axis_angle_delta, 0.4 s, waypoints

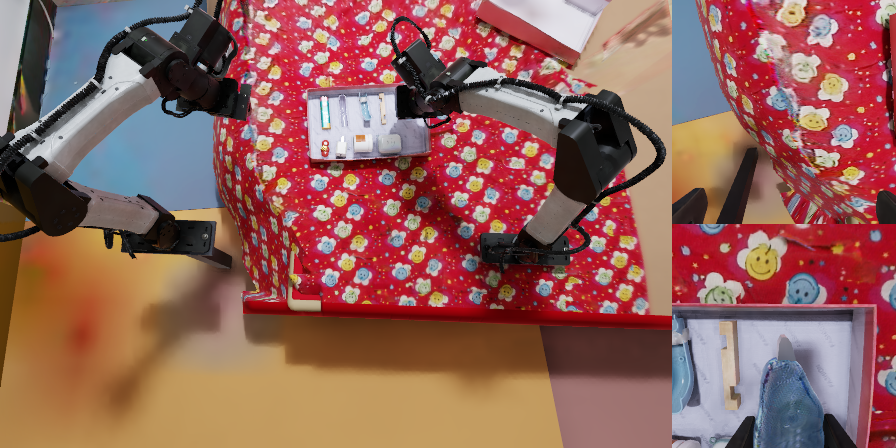R 312 -135 86, 38 12 -92, 12 -99 -8, 39. L 242 254 184, 24 -10 -97, -15 -99 6, 93. Camera -161 10 917, 22 1 -98, 4 -100 -1

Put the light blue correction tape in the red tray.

right position: 0.5 0.0 -3.0; rotation: -0.71 0.70 -0.02 4.4; gripper: 0.0
left position: 0.0 0.0 0.0; gripper: 9.4
